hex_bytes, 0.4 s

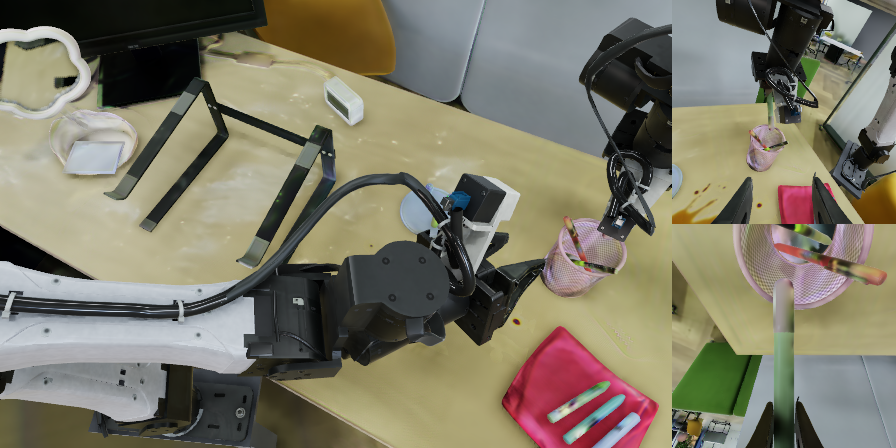R 371 511 350, 29 93 21, -79 12 60, 14. L 161 433 204, 86 21 47, 51 -32 -80, 41. Camera 695, -4 87 49, 100 4 0

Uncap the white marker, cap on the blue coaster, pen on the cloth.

85A7F07326F4B0D987FFF7EC7F88CF7F38287F68A0
